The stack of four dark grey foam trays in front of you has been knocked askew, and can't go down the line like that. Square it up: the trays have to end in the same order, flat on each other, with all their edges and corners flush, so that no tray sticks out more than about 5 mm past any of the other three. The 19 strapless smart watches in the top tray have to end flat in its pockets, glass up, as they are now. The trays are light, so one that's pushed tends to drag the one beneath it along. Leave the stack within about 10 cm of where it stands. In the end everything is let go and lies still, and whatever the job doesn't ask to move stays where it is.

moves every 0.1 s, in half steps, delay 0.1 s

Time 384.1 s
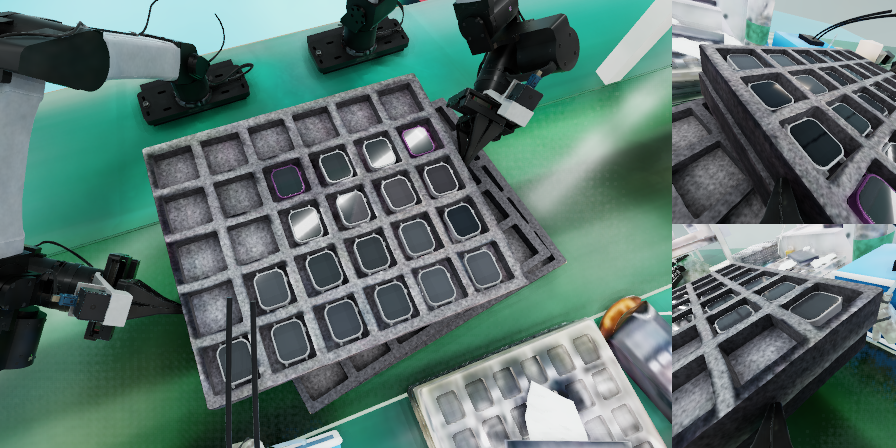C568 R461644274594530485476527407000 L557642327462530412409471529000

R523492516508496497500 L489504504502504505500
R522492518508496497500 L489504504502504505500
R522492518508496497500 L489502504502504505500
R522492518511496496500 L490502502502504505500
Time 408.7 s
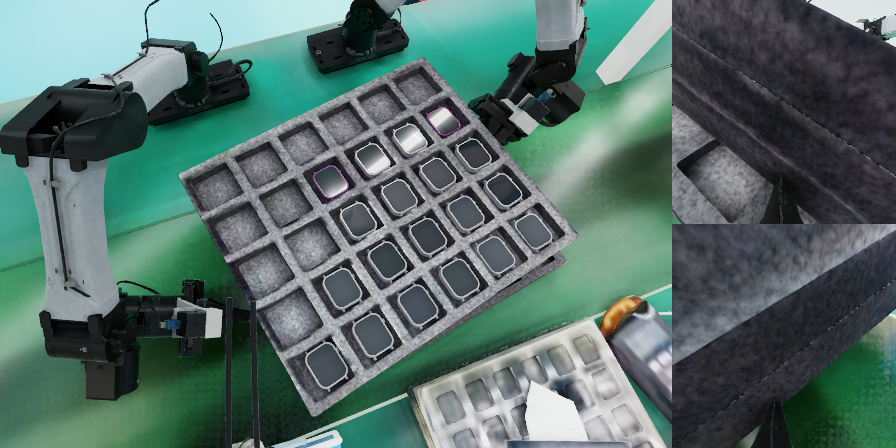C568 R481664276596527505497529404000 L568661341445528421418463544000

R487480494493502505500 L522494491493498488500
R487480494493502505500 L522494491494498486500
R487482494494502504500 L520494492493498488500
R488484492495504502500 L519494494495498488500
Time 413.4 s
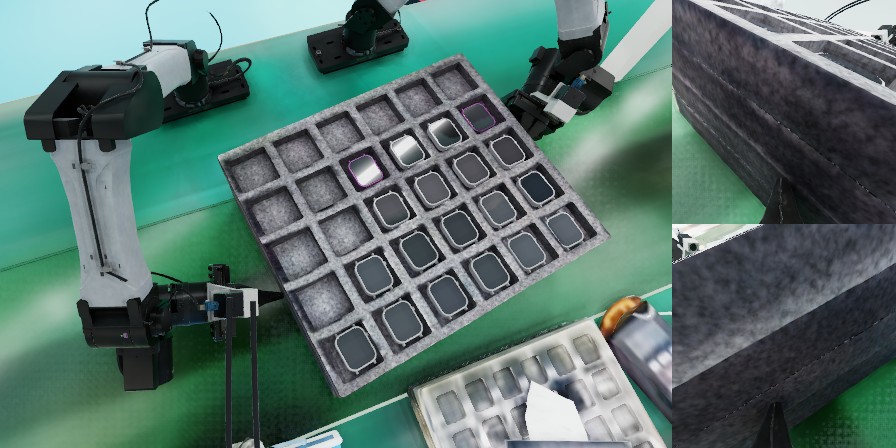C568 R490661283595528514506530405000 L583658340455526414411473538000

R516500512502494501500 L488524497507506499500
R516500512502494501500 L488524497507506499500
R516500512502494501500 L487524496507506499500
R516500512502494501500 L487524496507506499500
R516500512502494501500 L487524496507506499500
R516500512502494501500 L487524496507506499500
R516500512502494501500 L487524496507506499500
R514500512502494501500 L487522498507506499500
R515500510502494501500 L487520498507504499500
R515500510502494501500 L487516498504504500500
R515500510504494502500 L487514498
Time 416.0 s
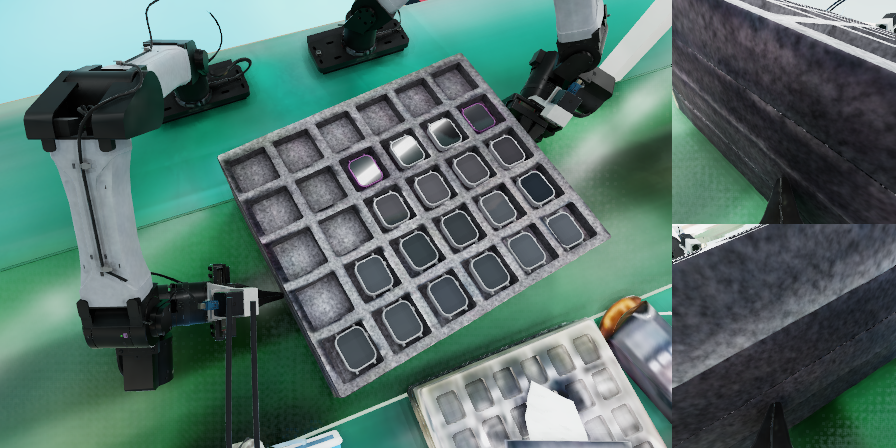C568 R490661283595528515506529404000 L583661340455529415411475538000

R452522485493508505500 L542514527508488497500
R456538494488500512500 L534526526513490495500
R463538498488498512500 L534516521512490495500
R466548501484494514500 L531520519512490495500
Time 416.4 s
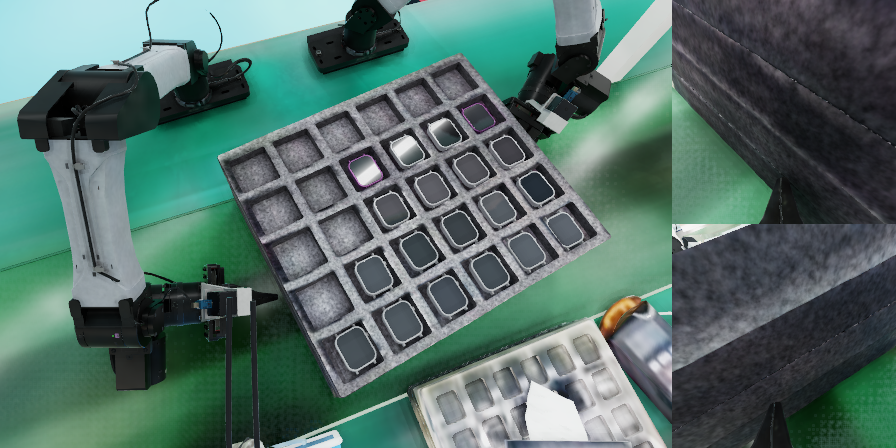C568 R488662283594530514506525403000 L584665342455535418411471536000

R467554504484494514500 L528522520513490495500
R467558504483494516500 L526524519513490497500
R469552500487496514500 L527516518509490495500
R477538497490498511500 L522504511504490495500
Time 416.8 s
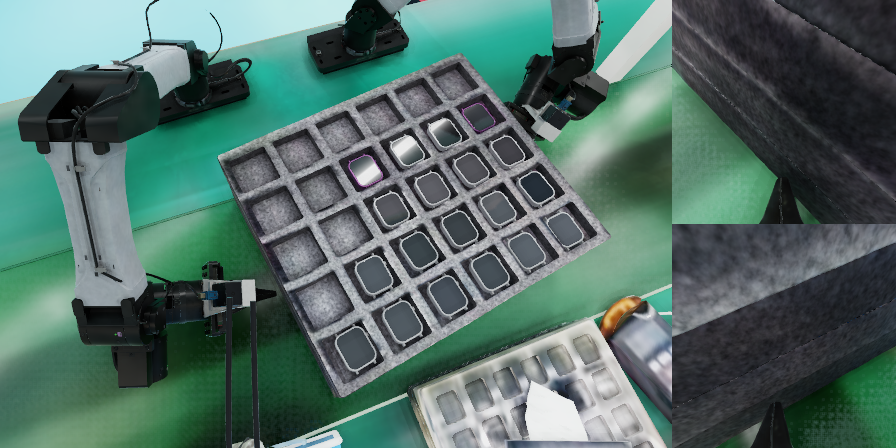C568 R487667285592535516510520403000 L583670344455542421411468533000

R484528497494502508500 L516492503498492495500
R487524498496504507500 L516484499495492496500
R492516498497504505500 L518476495493492492500
R495506493495504506500 L514474494493492492500
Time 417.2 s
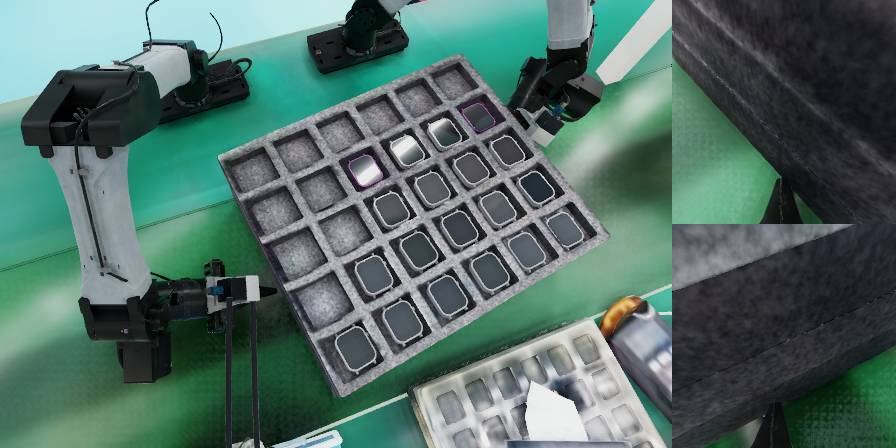C568 R488670287591537518511520403000 L582672344456543421411466531000

R495498488493504505500 L510474494493492492500
R491498487493504505500 L513472495494492495500
R491498487494504504500 L515472496494494495500
R491498487495504502500 L515472496494496495500
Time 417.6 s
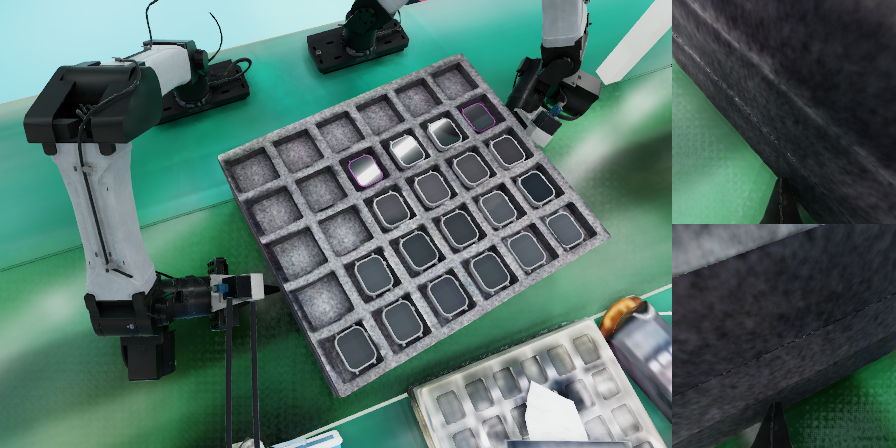C568 R488670287591538517510520402000 L581672344458544421410467530000

R491498487495504502500 L513472495492496494500
R491498487495504502500 L513472495492498494500
R491498487495504502500 L513472495492498494500
R490496488495504502500 L513472495492498494500
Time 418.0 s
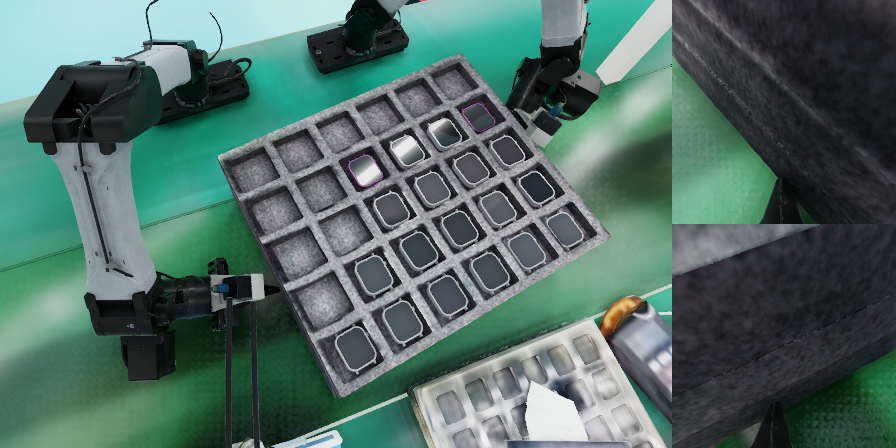C568 R488670287591538517510519402000 L581673344458544421410467529000

R491496491 L513474495492498494500
R490498493 L513476495493498496500
R491500496 L512482499494496499500
R494502499 L511492501
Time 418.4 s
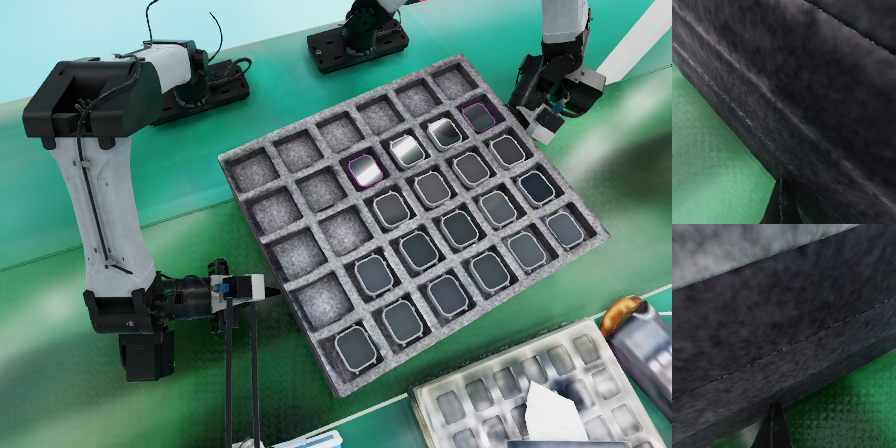C568 R488670286591539515509517402000 L582670343459544420410470530000

R494502499 L508494502
R496502500 L507494499
R496502500 L507494499
L507496499
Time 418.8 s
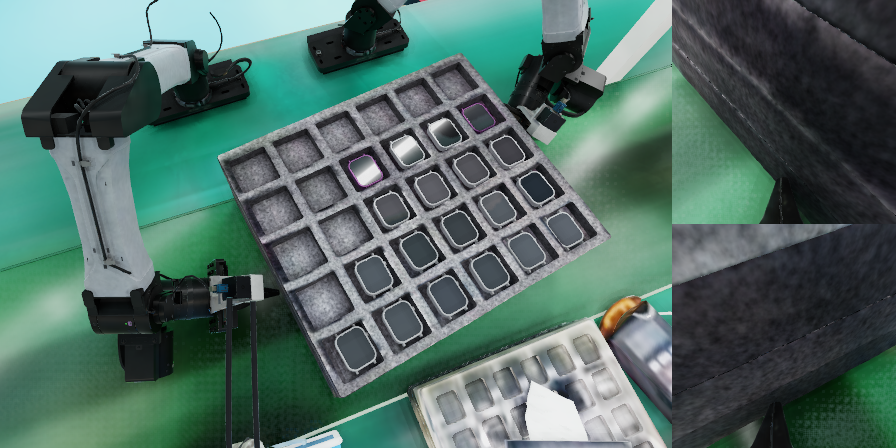C568 R488670286591539515509517402000 L582670343459543420410469530000

L504496500
L504498500
L504500500
L504504502
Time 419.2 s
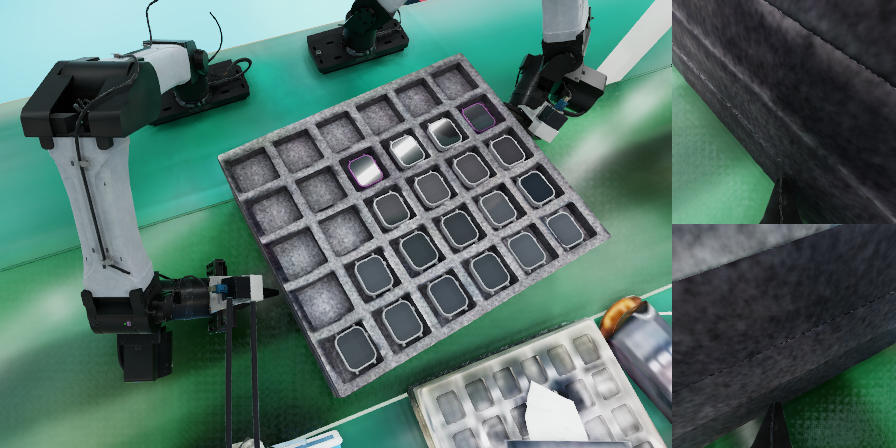C568 R488670286591539515509517402000 L582669342459541419410469530000

L504506502
L503506504
L503506504
L501506503
L501506503
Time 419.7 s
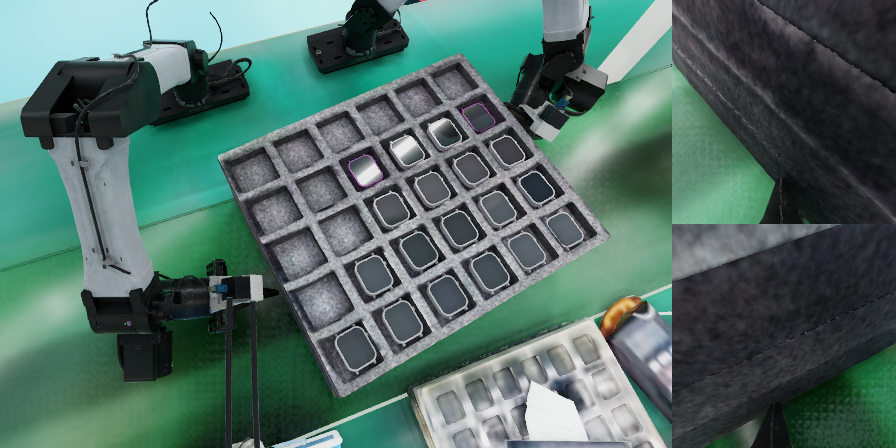C568 R488670286591539515509517402000 L583668342459541418409470530000

L499506502
L499506502
R513498511503496499500 L484508497503504504500
R525498521507494499500 L467510490503508508500
R537490529512492495500 L453502486499510515500
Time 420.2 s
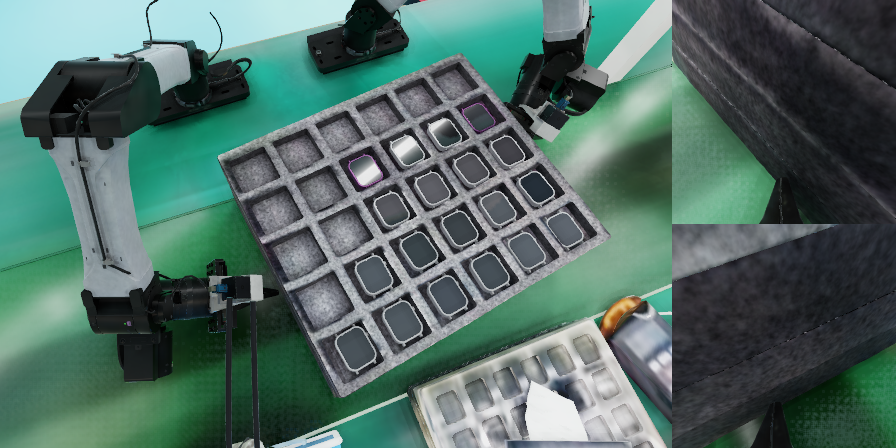C568 R488670286591539515509518402000 L583669343459542419409470530000

R545482535516492490500 L441496484497510523500
R555462538521494484500 L430474479490510533500
R569442545527494477500 L417454470484510541500
R560428541529500472500 L404440464480514546500
R551414536532506467500 L391424455474516549500
R531416533534512468500 L374424453475520550500
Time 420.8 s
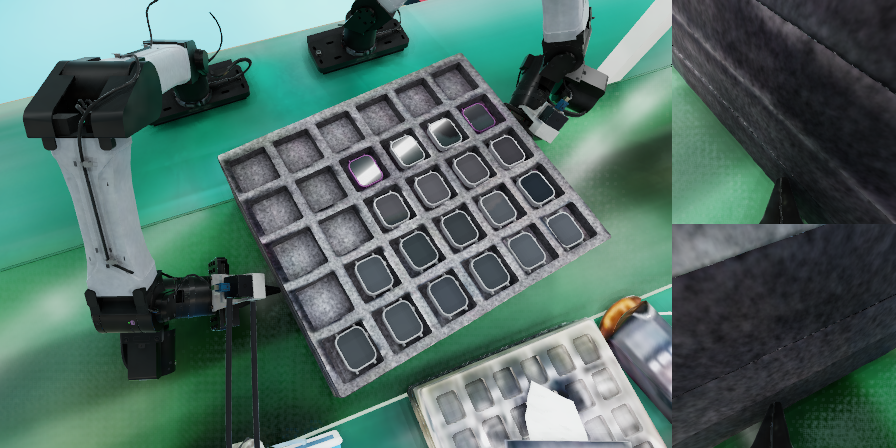C568 R488670287591539516509518402000 L582669342459542419410470530000

R533416532534510468500 L375424454475520550500
R543418530531506468500 L383426458475518550500
R537422529532508471500 L379426461478518549500
R517426529535514470500 L361426461478522549500
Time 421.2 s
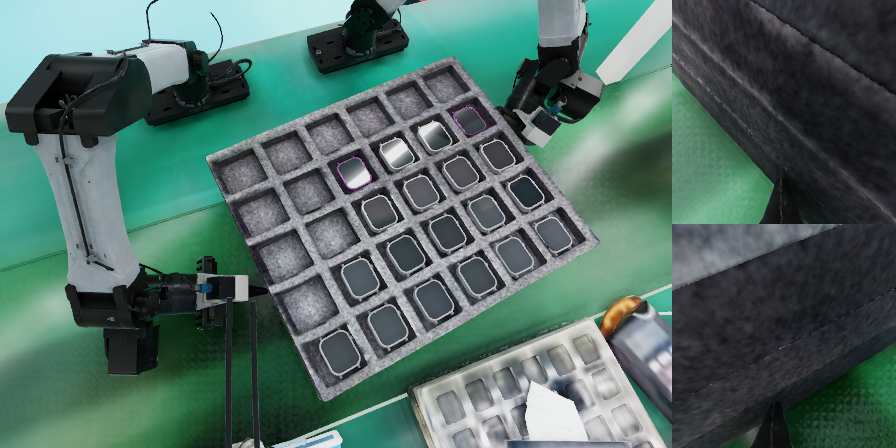C568 R483670286592538511503520402000 L578668340455541420411469534000

R521426530535512470500 L363426462478522549500
R533426532532508471500 L376426461478520549500
R527430531534510472500 L372426462480522550500
R539432535533506474500 L383426467481518548500
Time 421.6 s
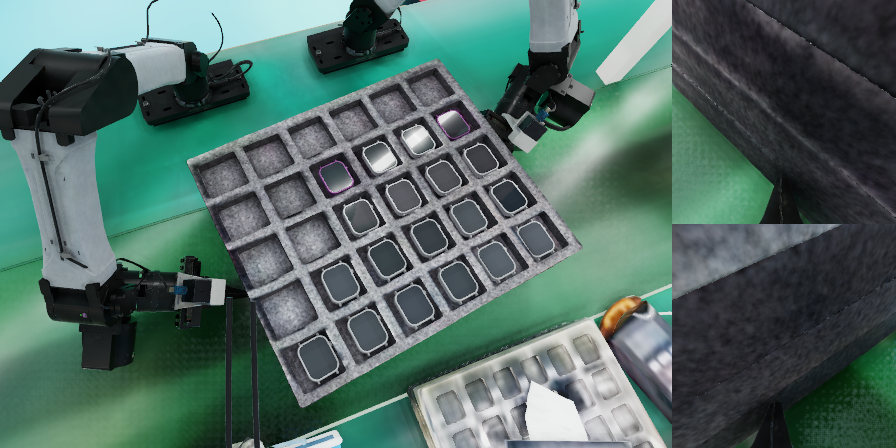C568 R477669285593536505496522403000 L572668338450540423414468539000

R524432532533510474500 L372426466481522548500
R536434531531506473500 L379426470481520548500
R532436531533506474500 L377426469481522548500
R533438532533506474500 L378426471482520547500
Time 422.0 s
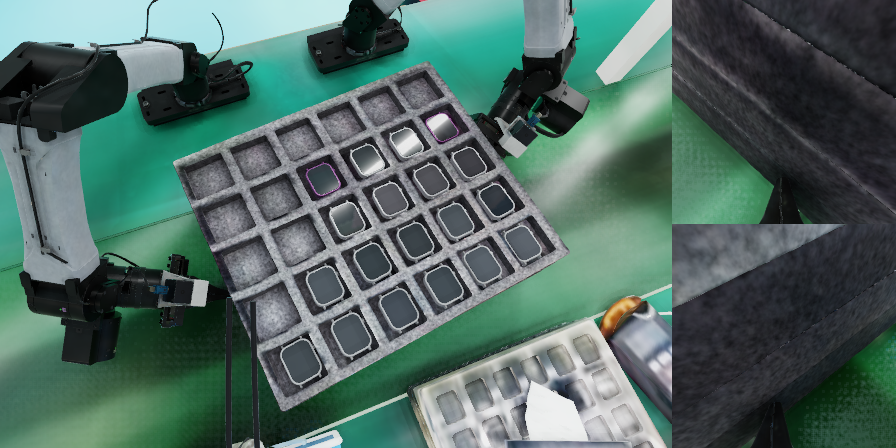C568 R471668284593536499490523403000 L567668336446540426416467543000

R535438533533506474500 L380426472482520547500
R540440536533504474500 L385426475482518547500
R549440537533500474500 L394426475482516547500
R545458535527496482500 L410448485490514538500
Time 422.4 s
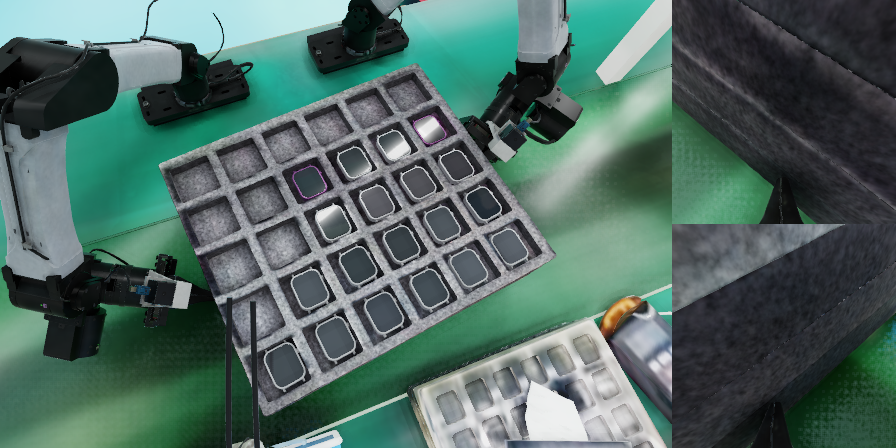C568 R467668283593536495485524404000 L562668335443539428418466547000

R541472534524494487500 L422464491496512531500
R537484534522492491500 L427478495498512526500
R537486534521492493500 L428480496501512525500
R531492528518492495500 L436486498501512521500
R523496525514492498500 L443492499503510517500
R521498521512492499500 L446496500505510513500
R517500520511494501500 L453500501505510512500
R514504516508494502500 L456504503506510510500
R512506512505494503500 L460508505507508508500
